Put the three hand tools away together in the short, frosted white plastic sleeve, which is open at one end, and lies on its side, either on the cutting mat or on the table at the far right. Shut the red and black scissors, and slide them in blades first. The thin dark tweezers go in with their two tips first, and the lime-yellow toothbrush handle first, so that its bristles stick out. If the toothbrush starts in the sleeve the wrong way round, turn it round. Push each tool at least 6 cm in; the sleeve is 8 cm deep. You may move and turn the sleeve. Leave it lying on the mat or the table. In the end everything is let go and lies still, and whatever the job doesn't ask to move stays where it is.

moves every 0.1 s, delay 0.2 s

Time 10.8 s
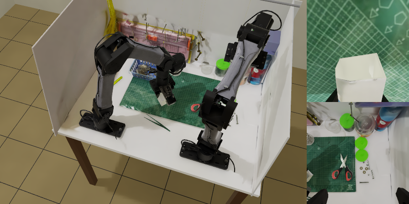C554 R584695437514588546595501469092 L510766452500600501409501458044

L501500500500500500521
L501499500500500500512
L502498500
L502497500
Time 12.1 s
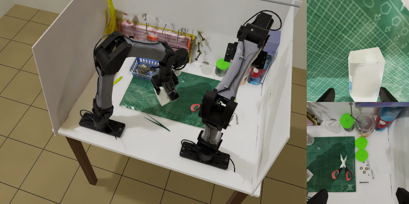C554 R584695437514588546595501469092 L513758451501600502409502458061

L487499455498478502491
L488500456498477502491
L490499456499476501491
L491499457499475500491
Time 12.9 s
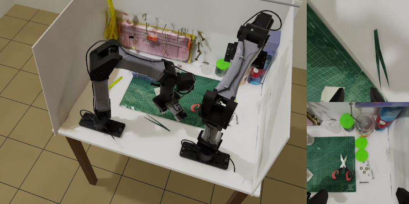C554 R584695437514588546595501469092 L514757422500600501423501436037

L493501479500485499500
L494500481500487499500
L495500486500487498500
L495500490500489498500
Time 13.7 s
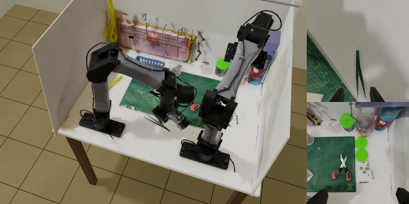C554 R584695437514588546595501469092 L512758411498600501435499424036

L500508497500495497500
L501505499500496497500
L501503500500497497500
L499503500500497498500
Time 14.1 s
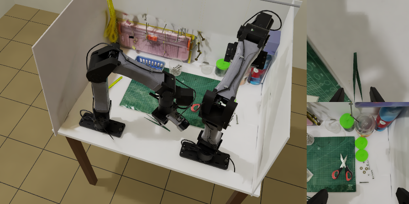C554 R584695437514588546595501469092 L512759410498600501437500422036

L499503500500497498500
L498503500500497498500
L499502500
hold
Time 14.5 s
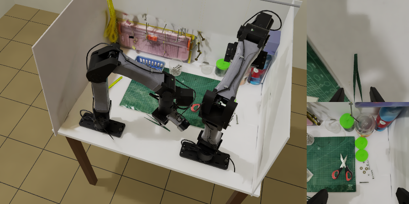C554 R584695437514588546595501469092 L512760410499600501438500421036

L503497500
L502497500
L500498500
hold
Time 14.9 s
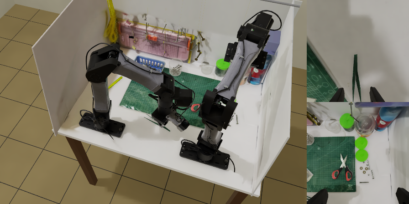C554 R584695437514588546595501469092 L512761410500600501440501420036

hold
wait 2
L500507501
L501513502
L501517502
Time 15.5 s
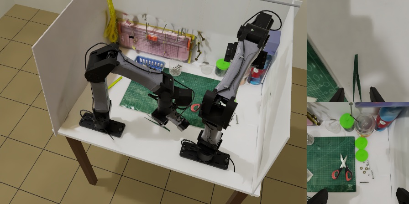C554 R584695437514588546595501469092 L512761410501600501440501420036

L502519502
L503515501
L503516501
L502516502
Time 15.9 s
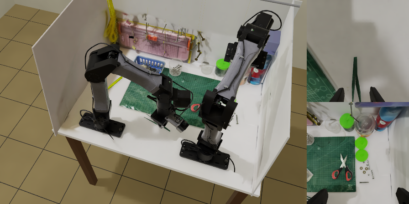C554 R584695437514588546595501469092 L511763410502600501440502420036

L500516502
L499516502500500503500
L500516502
L500515502
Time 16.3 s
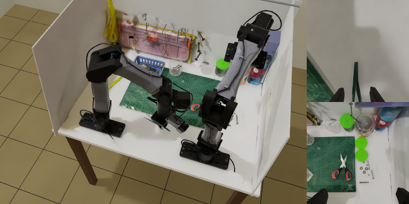C554 R584695437514588546595501469092 L512766410503600501440502420036

L500515502
L499515501
L499513501
L498512502500500503500
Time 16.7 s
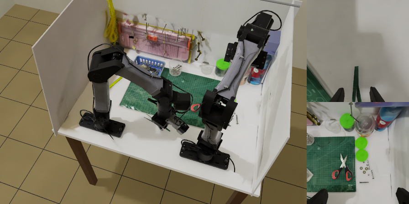C554 R584695437514588546595501469092 L512768410503600501440502420036

L499510502
L498509502500500503500
L498509502500500503500
L498509502500500504500
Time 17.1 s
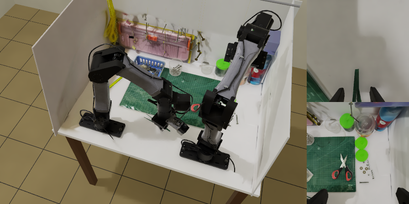C554 R584695437514588546595501469092 L513769410503600501440503420036

L498507501500500503500
L498506500
L498506500
L498506501
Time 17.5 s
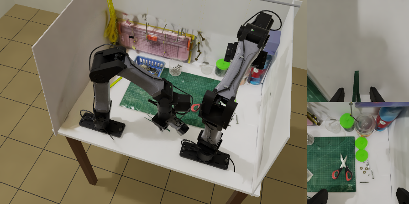C554 R584695437514588546595501469092 L512770410503600501440502420036

L498506501
L498506501
L498506500
L498506501
L498506501
L498506501
L498506500
L499503500
L500501500
L500501501500500502495
L500501501500500502495
L500501501500500502491
L500501501501500502491
L500501501501500502491
L501501502501500502491
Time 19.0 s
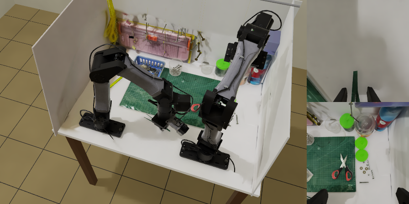C554 R584695437514588546595501469092 L512770410502600500440501420027

L501501503501500501491
L501501503502500500491
L501501503502500500493
L501501503502500500495
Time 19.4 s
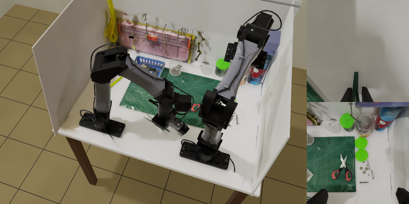C554 R584695437514588546595501469092 L512770409500600499440499420013

L502501503502500500495
L501501503502500500495
L501501502501500500506
L500494502
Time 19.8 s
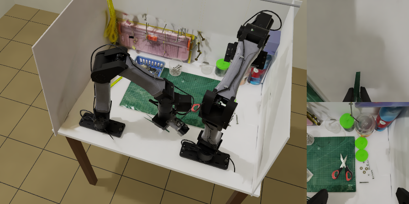C554 R584695437514588546595501469092 L512770409500600499440499420011

L500488502
L500477502
L499466500
L497464498
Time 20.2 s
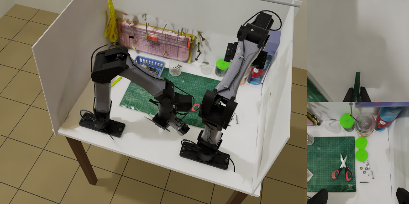C554 R584695437514588546595501469092 L513769410500600501440501420011

L494465498
L491472498
L492478498
L493482498
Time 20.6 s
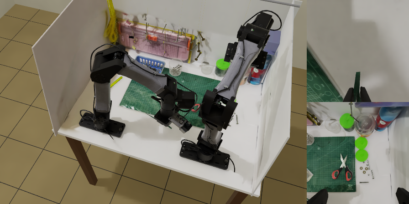C554 R584695437514588546595501469092 L514764410500600502440502420011

L495483497
L496483497498500498500
L497483497498500497500
L498485498498500497500
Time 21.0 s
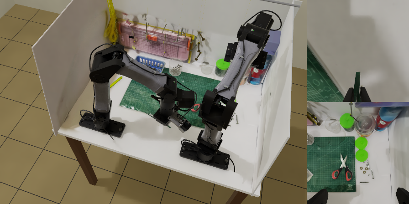C554 R584695437514588546595501469092 L513763411498600502440501420011

L499491498
L499497498
L499501498
L500501498
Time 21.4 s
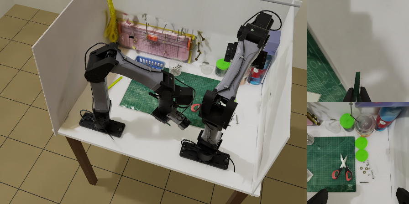C554 R584695437514588546595501469092 L513758411501600502440502420011

L501501498
L501501498
hold
hold
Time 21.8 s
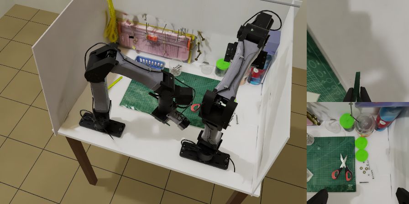C554 R584695437514588546595501469092 L512758410501600502440502420011

hold
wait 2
L502501500500503500500
L504501500500506500500
L507501500500513500500
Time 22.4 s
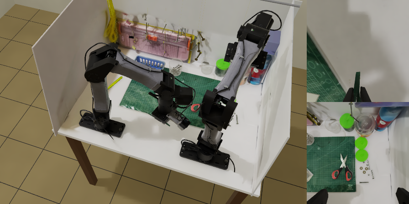C554 R584695437514588546595501469092 L512758410501600501440501420011

L509501500500518500500
L510503500501523501500
L509506500501526502500
L509506500501527503500
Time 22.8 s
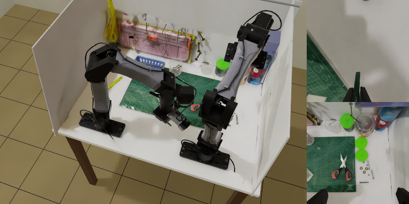C554 R584695437514588546595501469092 L515757410503600501431502428011

L509506500501528502500
L509506500501528502500
L508506500501529503500
L508509500501528503500
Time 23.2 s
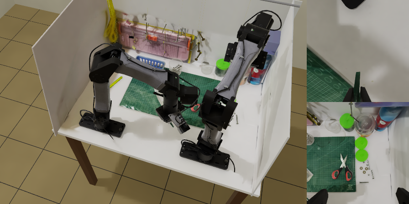C554 R584695437514588546595501469092 L518757410503600500417503444011

L507510501501527503500
L502515502501520503500
L501517503501514502500
L501518503500509501500
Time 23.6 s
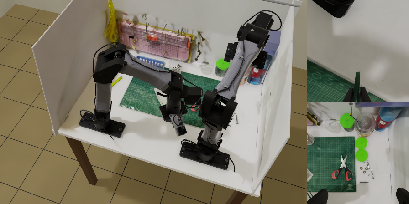C554 R584695437514588546595501469092 L521758410502600500404502471011

L501519503500506501500
L499519503500504502500
L496521502500502503500
L495522501
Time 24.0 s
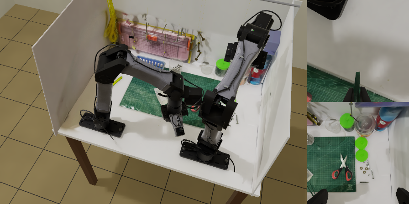C554 R584695437514588546595501469092 L522760410503600500402503480011

L495523501
L496521501
L496517501
L496514501
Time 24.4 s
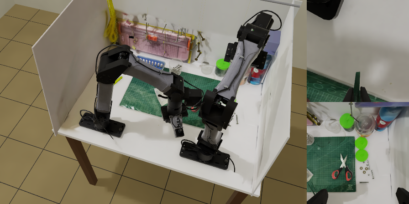C554 R584695437514588546595501469092 L522762410502600500402502481011

L495514501
L494514501
L494514501
L495511501
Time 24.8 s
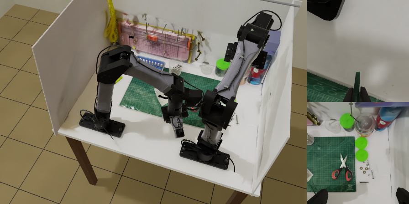C554 R584695437514588546595501469092 L523763410503600500402503481011

L498506500
L500502500
hold
hold
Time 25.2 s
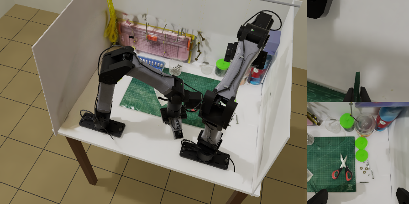C554 R584695437514588546595501469092 L521766411500600500402500481011

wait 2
L499500504500498500500
L499500509500495500500
L499500513500494500500
L500499515501493500500
L500499516501493500500
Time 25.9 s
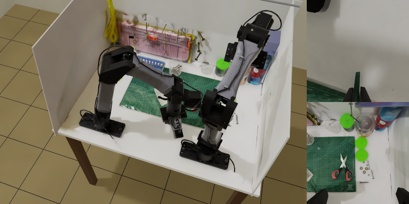C554 R584695437514588546595501469092 L521766412500600500402500479011

L500499517501492500500
L499499520501491500500
L499499523501491500500
L498499524501491500500
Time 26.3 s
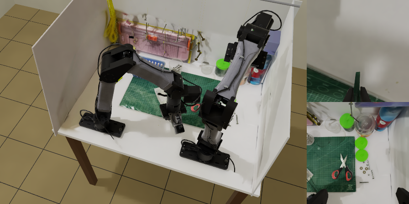C554 R584695437514588546595501469092 L521766417500600500404500473011

L497499524501491500500
L498499516501494500500
L498499514501495500500
L498499513501496500500
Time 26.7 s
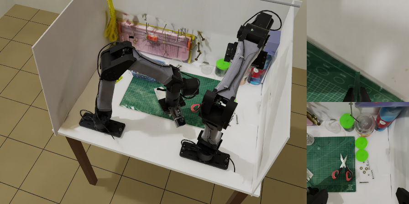C554 R584695437514588546595501469092 L520766425500600500407500463011

L498499514501496500500
L498499513501496500500
L499499510
L499499509501498500500
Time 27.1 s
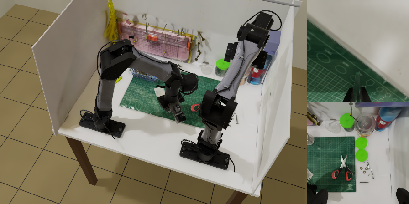C554 R584695437514588546595501469092 L519766429500600500409500458011

L499499508
L499502508501498500500
L499504507
L500504505
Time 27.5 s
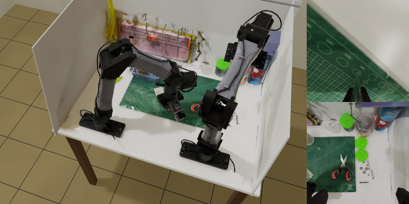C554 R584695437514588546595501469092 L518766432500600500410500456011

L500503503
L501501502
hold
hold
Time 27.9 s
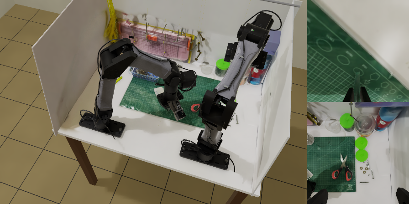C554 R584695437514588546595501469092 L518767433500600500411500455011

L500500502501500500514
L500500502501500500513
L500500501501500500507
hold
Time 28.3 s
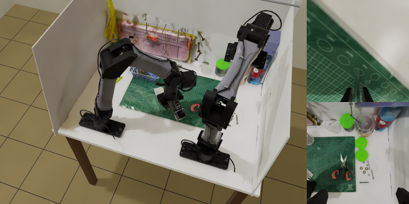C554 R584695437514588546595501469092 L518767433500600500411500455019

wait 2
L499491501
L499481501
L503477501500492500538
L508473501500485500538
L513476500500478499519
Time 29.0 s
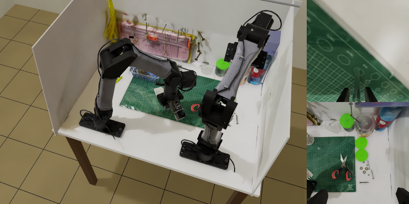C554 R584695437514588546595501469092 L518767433500600500411500455032

L513483499500474500500
R500499503501497500500 L511490497499472502500
R501499505502495500500 L511494496499470503500
R502497511505489499500 L512494497499470502500
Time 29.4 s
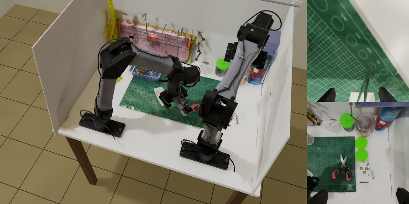C554 R584695437514588546595501469092 L523762434503600501420503440060

R503496517507483500500 L513493496499470501500
R503495523510478500500 L514493495499470501500
R502494527511475500500 L515493494499470501500
R501491529513473500500 L515493494499470501500
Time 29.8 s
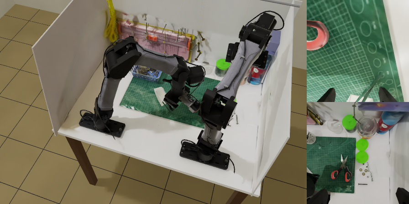C554 R585695439510587548597502476092 L527762435502600501440502420060

R500488529514472501500 L514493493499470501500
R500486528515473501500 L514493493499470501500
R499485527515474501500 L515493493499470501500
R497486522513478501500 L515494494499470501500
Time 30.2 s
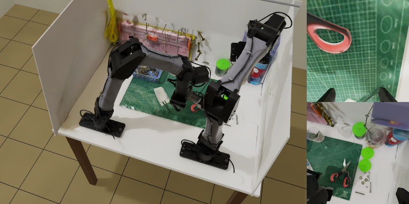C554 R587695445497583555600506497092 L531762435502600501464502407060

R496487518512481501500 L515494494499470501500
R495489511509487501500 L514494494499470501500
R495491506507491501500 L515493493499470501500
R495492504505494501500 L515493493499470501500
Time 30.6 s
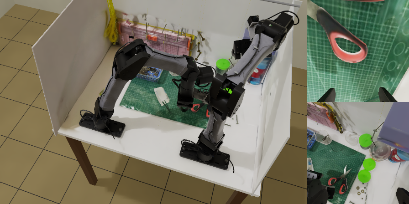C554 R588694451486578561599506516092 L536763435501600501491501400060

R496492503504496501500 L515493493499470501500
R497493503504497502500 L514494493499470501500
R497493503503497502500 L514494493499470502500
R497495502502498502500 L514495493499470502500
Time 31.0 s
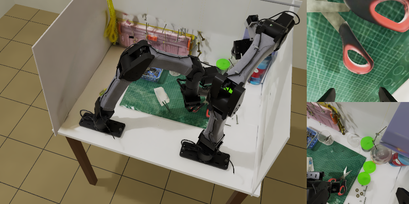C554 R588693451484577562598505520092 L541762435502600501518501402060

R498498501 L515494493499470501500
R497501499 L513495492499470501500
R498501499 L513494492499470501500
L514494492499470501500
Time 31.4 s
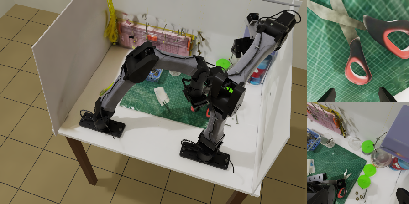C554 R587691452482575564597505522092 L546763434501600501544501410060

L514495492499470502500
L513495492499470502500
L511495492499473502500
L507495492499478502500
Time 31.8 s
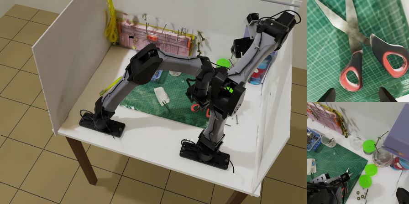C554 R587691452481575564597506522092 L551763434502600501567500426060

L506495492499480502500
L506495492499481502500
L507495492499482502500
L506496492499484502500
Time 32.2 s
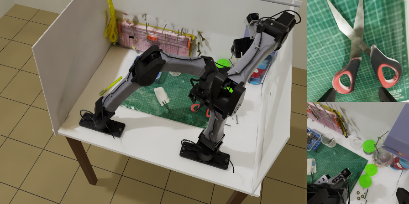C554 R587691452481575564597506522092 L554763434501600501581500442060

L505496492499486502500
L502496492499490502500
L500496492499493502500
L499495491499496502500
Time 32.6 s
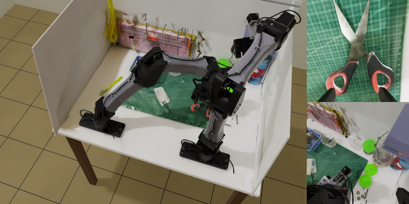C554 R587691452481575564597506522092 L557763434501600501589500454060

L499495491
L500495491
L500495492
L500496493
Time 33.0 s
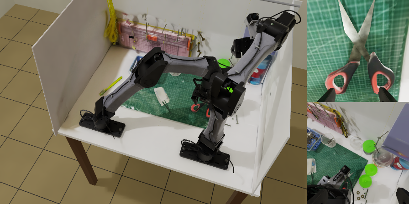C554 R587691452481575564597506522092 L557763434500600501591500458060

L498499495
L498500498
hold
hold
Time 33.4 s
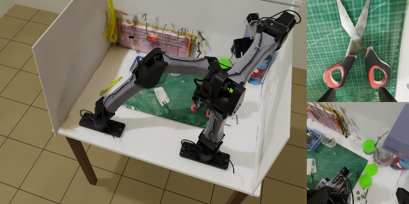C554 R587691452481575564597506522092 L557761432500600501591501458060

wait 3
L502506500
L503513500500499499500
L503517500
L503520500
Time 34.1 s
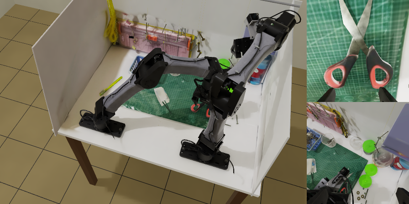C554 R587691452481575564597506522092 L557762432499600501591501459060

L502520500
L502520500
L503518501
L504518500
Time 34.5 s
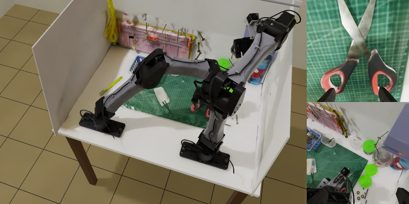C554 R587691452481575564597506522092 L556765432498600500591502459060

L504515501
L503512500
L502510500
L501509500
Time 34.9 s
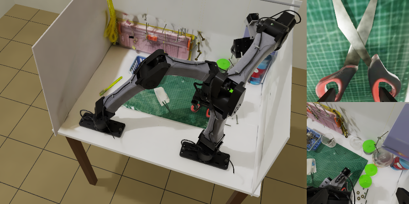C554 R587691452481575564597506522092 L557768432498600500591502459060

L501508500501500499495
L501508500501500499495
L502505500500500499491
L501504500500500499491
